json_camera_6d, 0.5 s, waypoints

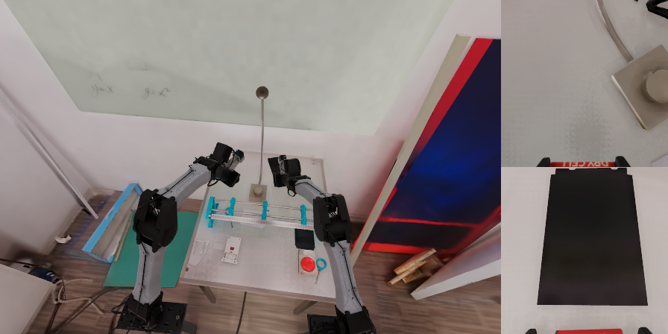R 158 54 1100, -15 -4 99, 98 -15 14, 66. L -76 48 952, 31 21 93, 78 50 -37, 43. Camera 883, 2 -65 -76
{"right": {"position": [0.158, 0.054, 1.100], "rotation": [-0.140, -0.988, -0.066, 0.979, -0.148, 0.141], "gripper": 0.066}, "left": {"position": [-0.076, 0.048, 0.952], "rotation": [0.543, -0.840, 0.011, 0.782, 0.501, -0.371], "gripper": 0.043}}

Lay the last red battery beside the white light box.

{"right": {"position": [0.159, 0.054, 1.101], "rotation": [-0.144, -0.988, -0.061, 0.977, -0.151, 0.149], "gripper": 0.046}, "left": {"position": [-0.054, 0.066, 0.866], "rotation": [0.727, -0.666, -0.169, 0.559, 0.716, -0.417], "gripper": 0.038}}
